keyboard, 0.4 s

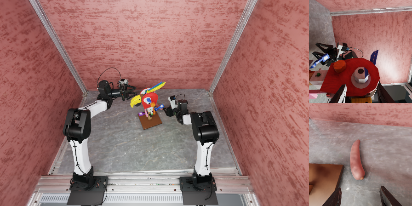R 102 819 626, -54 48 69, 83 19 52, 52. L -127 616 609, 99 -2 15, -1 -100 -6, 44. Camera 889, 0 77 64, 100 0 0

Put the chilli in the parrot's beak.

R> a8 f5 w9 i1 q1 l1 L> x1
